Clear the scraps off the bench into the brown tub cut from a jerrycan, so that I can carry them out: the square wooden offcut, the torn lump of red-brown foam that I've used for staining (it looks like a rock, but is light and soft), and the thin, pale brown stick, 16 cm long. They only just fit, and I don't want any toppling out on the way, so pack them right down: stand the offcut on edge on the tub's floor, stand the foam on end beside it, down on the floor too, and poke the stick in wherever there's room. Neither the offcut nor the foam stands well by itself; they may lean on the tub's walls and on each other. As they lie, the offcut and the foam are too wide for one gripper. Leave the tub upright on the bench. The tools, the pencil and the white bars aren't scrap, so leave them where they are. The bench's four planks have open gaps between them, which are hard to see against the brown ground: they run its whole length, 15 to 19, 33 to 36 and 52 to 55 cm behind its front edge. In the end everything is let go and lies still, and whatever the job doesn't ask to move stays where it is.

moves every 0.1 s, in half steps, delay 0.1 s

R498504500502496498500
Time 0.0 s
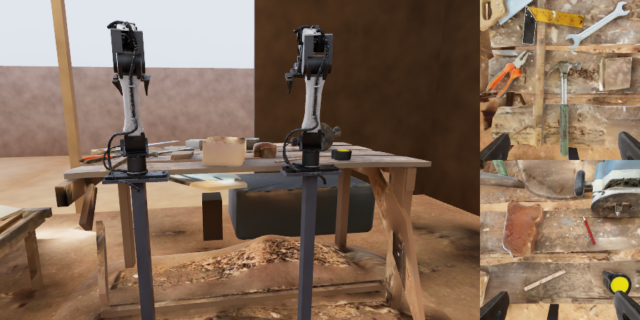C511 R567486581493588547599502511094 L390487558494589546599500513094

R496508499503494496500
R490518498508486491500
R484518499515476484500
R478518498522468480500
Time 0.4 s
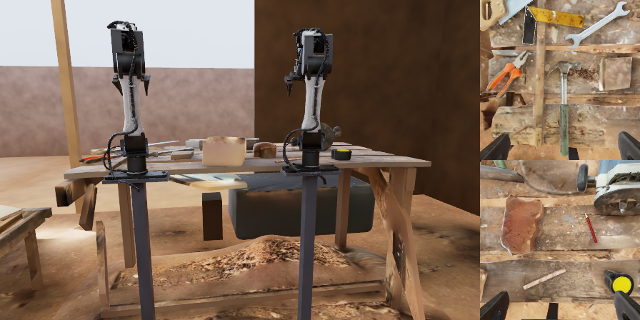C511 R565492580492589544598500518094 L390487558494589546599500513094

R477514502527464476500
R479516506529462475500
R480518509529462475500
R480518511531462475500
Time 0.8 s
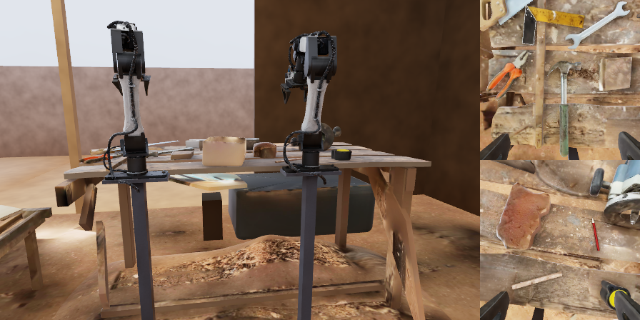C511 R561498578492587549594490534094 L390487558494589546599500513094

R479516513531462475500
R479514515531460475500
R479512515531460475500
R477514514531460473500
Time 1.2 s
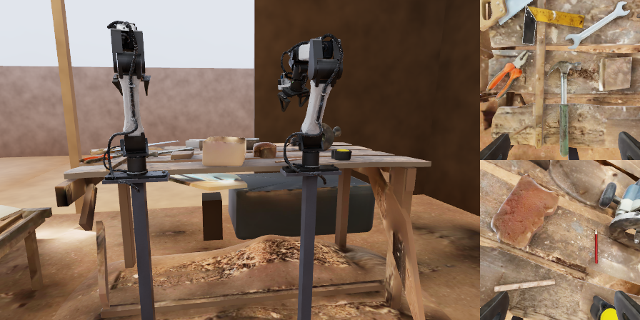C511 R557505577491584554584477550094 L390487558494589546599500513094

R475514514533460475500
R475514514533460475500
R477512514533462475500
R477512516533462475500
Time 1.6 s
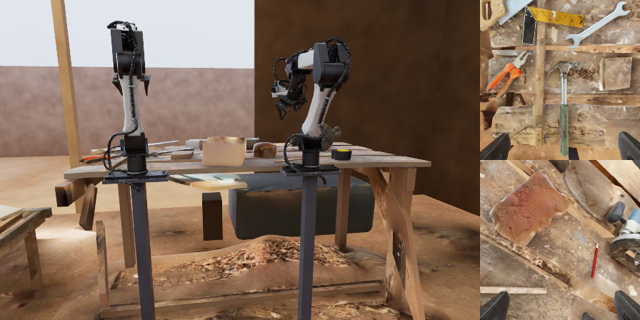C511 R553512576488580559569464563094 L390487558494589546599500513094

R475510516533462475500
R475512516532462477500
R473510515532460477500
R473512515532460477500
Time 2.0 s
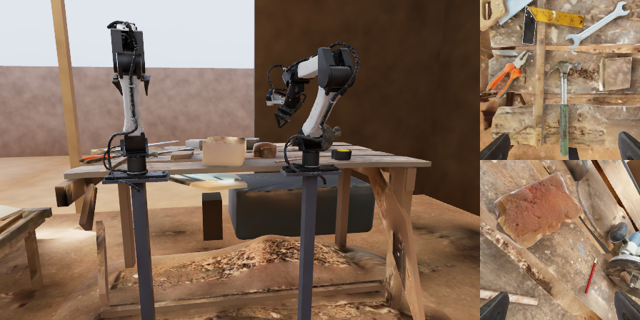C511 R549520575484576564548450572094 L390487558494589546599500513094

R471512515533458475500
R467516514533458475500
R465518514535456476500
R467518516534460478500
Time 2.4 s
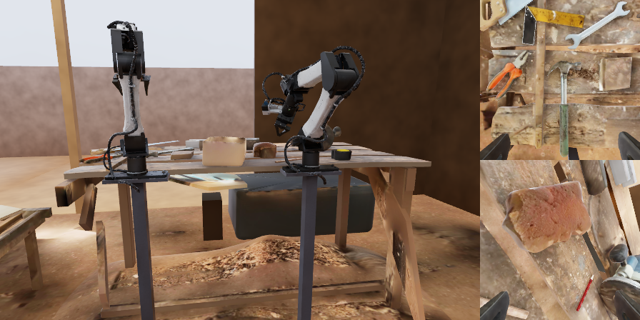C511 R544529574479573565525439575094 L390487558494589546599500513094

R468514519534462480500
R468508521531466483500
R468508523531470487500
R469508523526474488500
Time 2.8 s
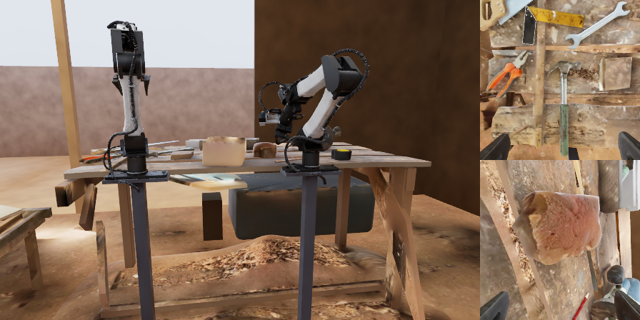C511 R540535574474569568506431572094 L390487558494589546599500513094

R471514523524478490500
R471514525521484494500
R473516524519488495500
R477506524516490499500
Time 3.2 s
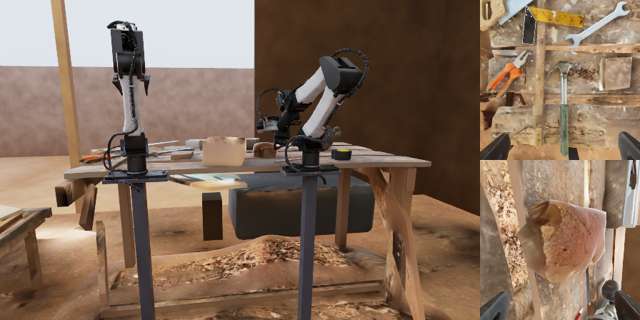C511 R537541575471568567497429571094 L390487558494589546599500513094

R482500523516494499500
R484492523518494501500
R484496520516496501500
R487498518512496500500
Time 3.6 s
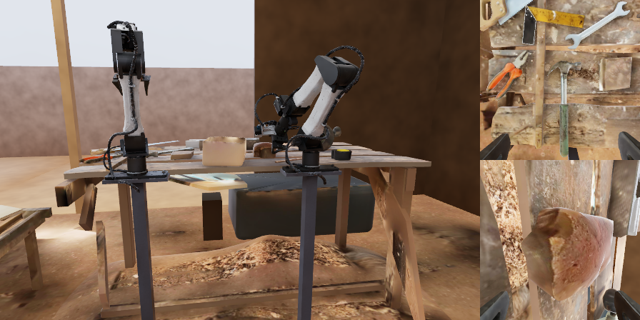C511 R535545577470567568494427568094 L390487558494589546599500513094

R487498518512496500500
R487498516512496500500
R489496514512496502500
R490492512510498502500
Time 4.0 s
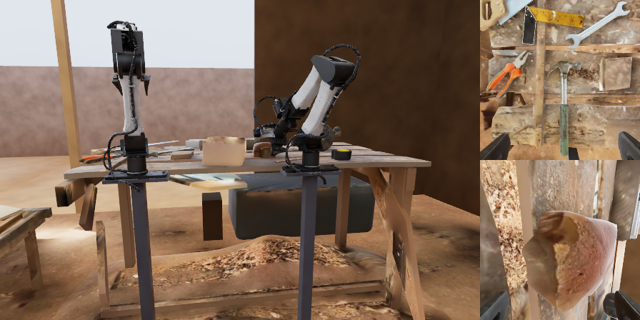C511 R534547577469566569492426567094 L390487558494589546599500513094

R492486513510498502500
R494486511508500501500
R494486509508500501500
R495488507508500501500
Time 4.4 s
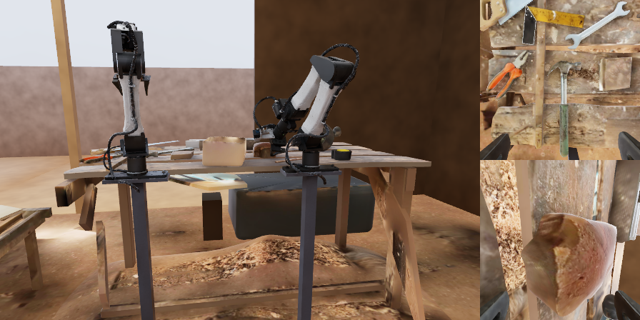C511 R534546578469565569492425566094 L390487558494589546599500513094

R497490508506500501500
R499494506
R500496502
hold
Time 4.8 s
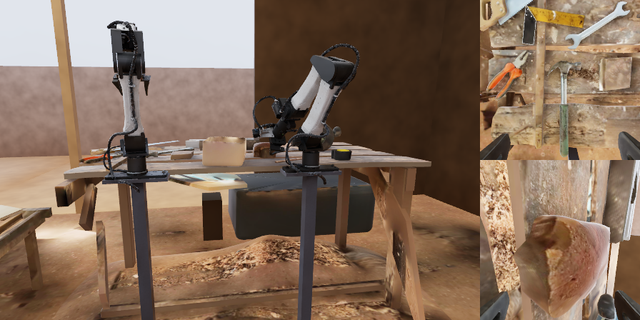C511 R533545579469563571493424564094 L390487558494589546599500513094

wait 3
R498502500
R498504502
R497508506
R497510508498500500500
R494512509
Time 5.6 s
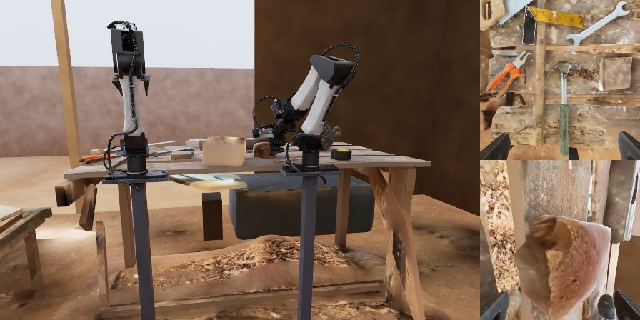C511 R533547579469564570492425565094 L390487558494589546599500513094

R492510511498500502500
R491508515
R489508516500500502500
R489502518
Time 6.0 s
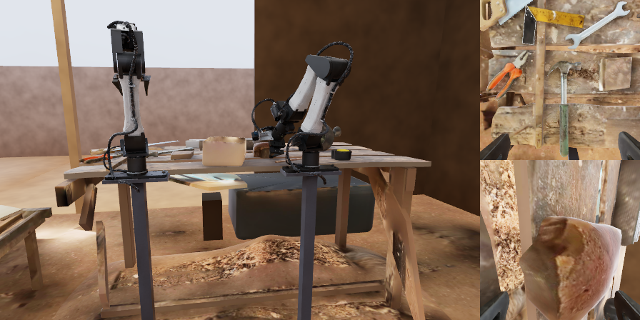C511 R533550580470566569491426567094 L390487558494589546599500513094

R489500518501500504500
R491496517
R491496517
R493498515
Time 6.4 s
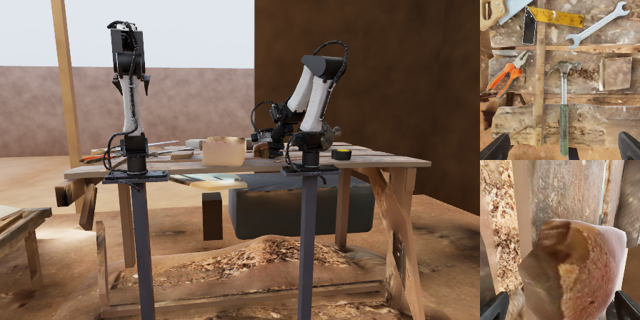C511 R532551581470566569491426567094 L390487558494589546599500513094

R493498515498500502500
R494500513
R494500513500500502500
R494500513
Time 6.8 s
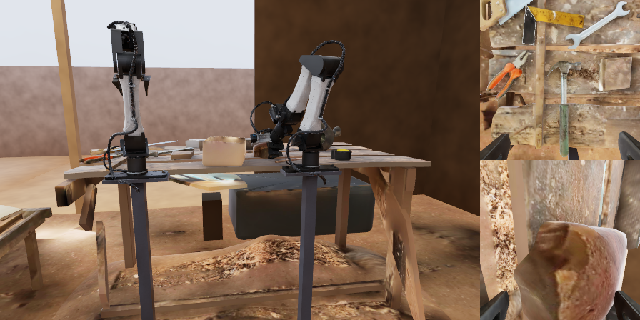C511 R531552582470566569491426566094 L390487558494589546599500513094

R493500515504500503500
R495500517
R495498517506500503500
R497496516506500503500
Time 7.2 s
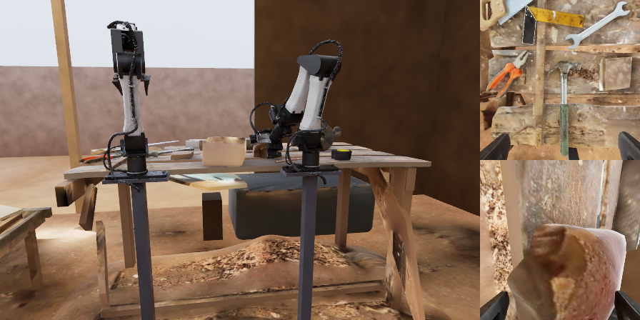C511 R530552584469564570491425565094 L390487558494589546599500513094

R496492513506500503500
R496486511506500503500
R498484510
R499486508
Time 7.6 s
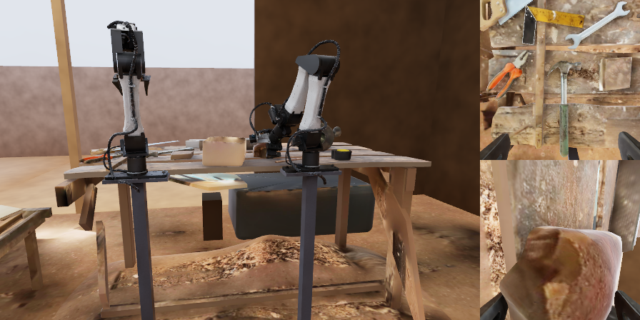C511 R530552585469563571492424564094 L390487558494589546599500513094

R499486508
R499488508
R499486508
R499488508
R499488508
R499488508
R499488508
R499490506
R499494504
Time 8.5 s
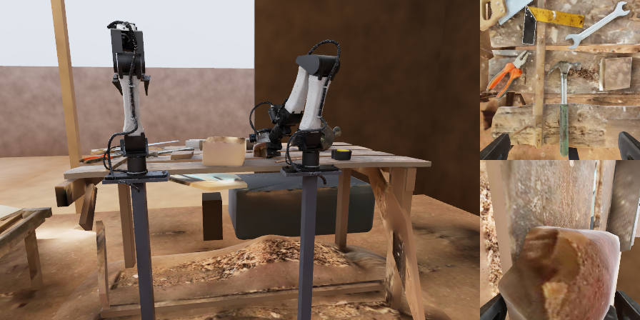C511 R530550586469562572492423563094 L390487558494589546599500513094

hold
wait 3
R498498498502498500500
R498496498
R498490500506498501500
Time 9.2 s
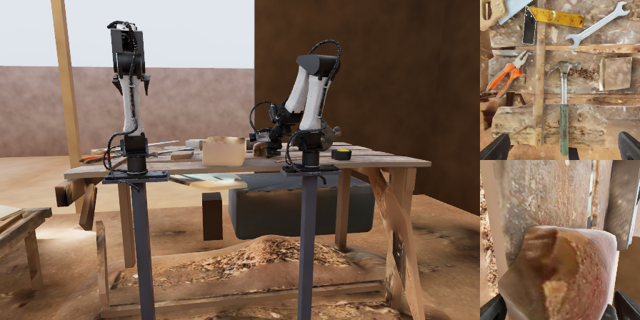C511 R530550586469562572492422563094 L390487558494589546599500513094

R498486500508500501500
R498484502512500502500
R497480504514500502500
R499478506516500503500
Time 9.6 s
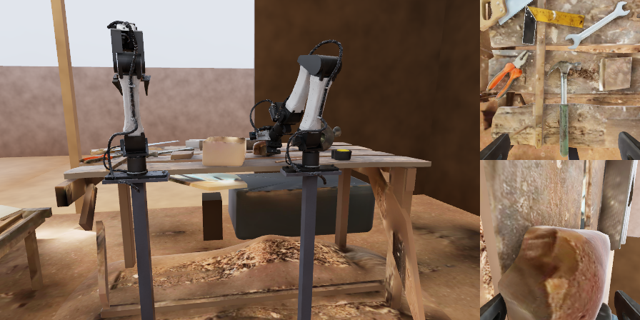C511 R530547587468559574493420560094 L390487558494589546599500513094

R501476508518500501500
R502476511518500501500
R502478511516502501500
R504482513514502500500
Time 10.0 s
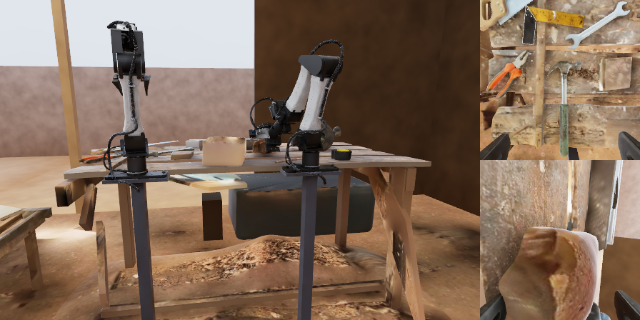C511 R529543588466554577493416555094 L390487558494589546599500513094

R505480517512504500500
R506482523512504500500
R504482525510504502500
R501480529510502502500
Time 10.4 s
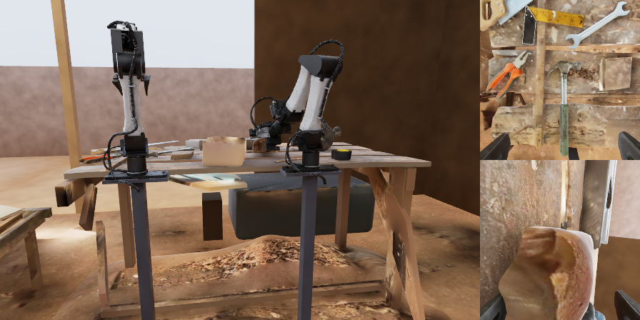C511 R530542590467551579493415552094 L390487558494589546599500513094

R497484528508502501500
R497488526508500501500
R496492524506500501500
R496494520
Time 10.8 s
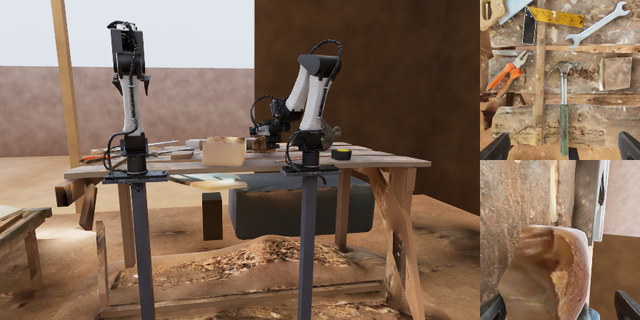C511 R530540593468550581494414550094 L390487558494589546599500513094

R493494515
R494496511
R494498509
R495498507
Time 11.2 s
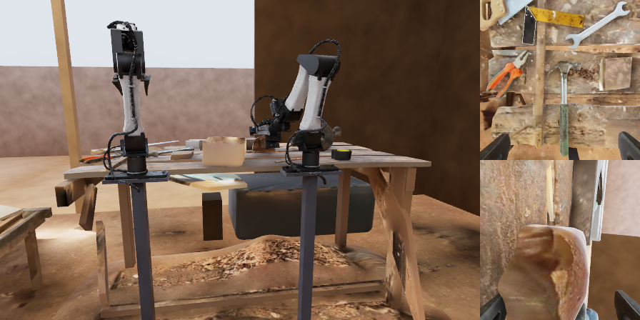C511 R530539594468549581493414550094 L390487558494589546599500513094

R495498507
R495498507
R497496506
R497496504
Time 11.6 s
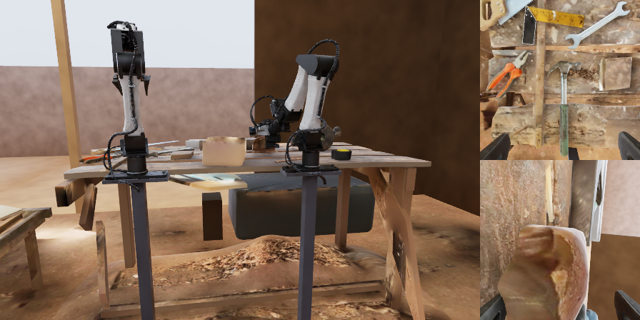C511 R529539595468548581494413549094 L390487558494589546599500513094

hold
hold
hold
hold
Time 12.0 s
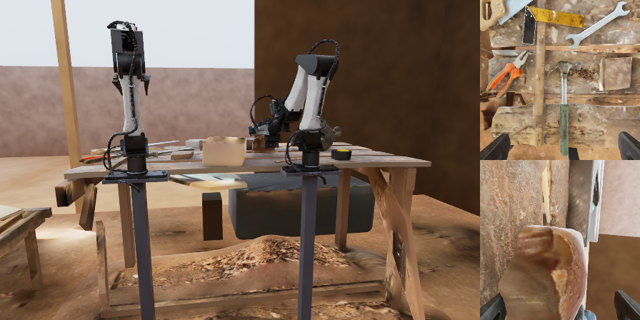C511 R529539595467547582494413548094 L390487558494589546599500513094

hold
R500500500
R502498500
R501494504500500502500
R503492507
R503492505497500504500
R503492505
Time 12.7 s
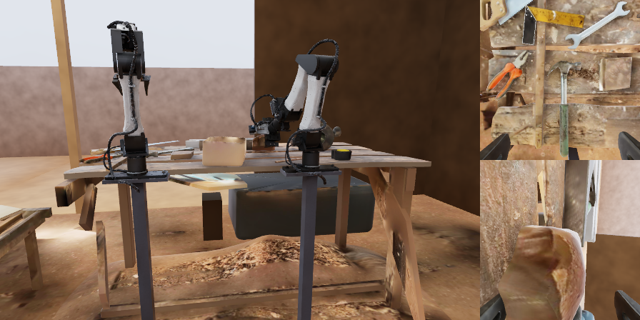C511 R529537597466546582495412547094 L390487558494589546599500513094

R503492505497500504500
R503492505
R503490505497502506500
R503490505495502505500
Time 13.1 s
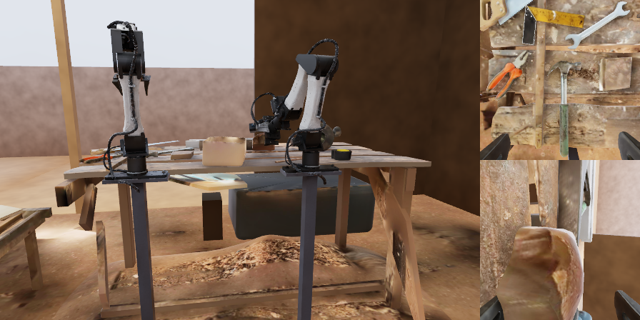C511 R529535599466544583497411546094 L390487558494589546599500513094

R504494503495502505500
R506492503493502505500
R506494503493502507500
R504494503493502507500
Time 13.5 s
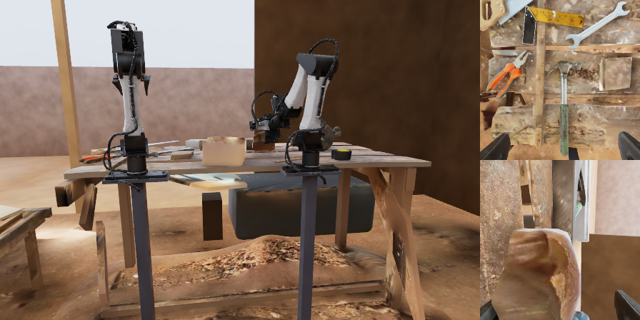C511 R530533600465544583498411546094 L390487558494589546599500513094

R504492501493502507500
R502494500493502507500
R504494501493502507500
R504494503491502506500
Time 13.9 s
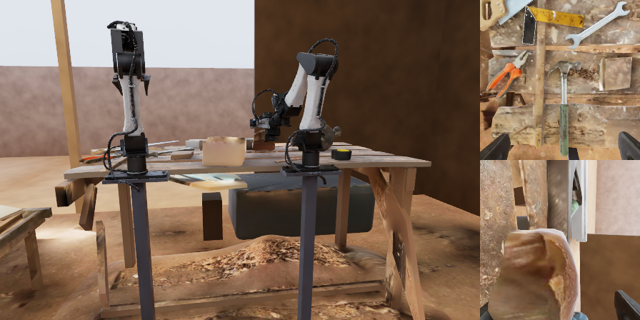C511 R530531602465544583499411546094 L390487558494589546599500513094

R503494505490502508500
R501496504491502506500
R501502504487502506500
R501506504483502505500
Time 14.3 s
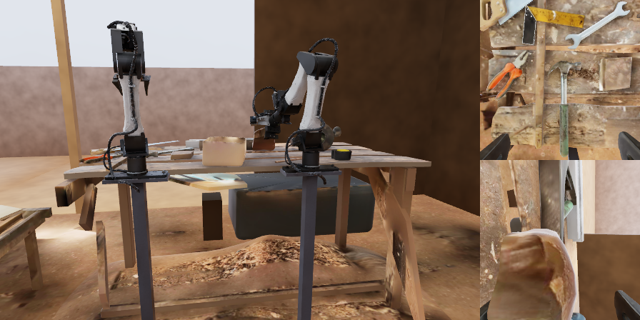C511 R530527604464543583501412547094 L390487558494589546599500513094

R503510505483504505500
R503516505481504505500
R502522502479502502500
R504522503479502502500
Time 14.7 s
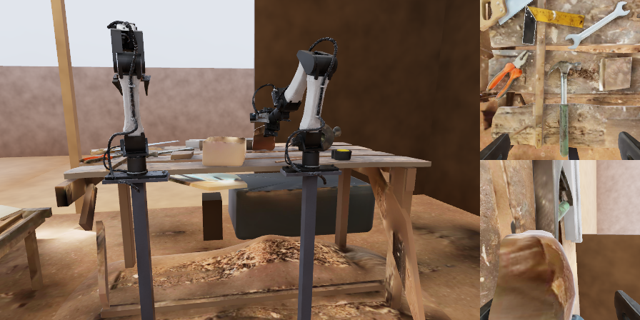C511 R530526606464545581502413549094 L390487558494589546599500513094

R503520505479502502500
R503520505477502502500
R501522504477502502500
R502522502477502502500
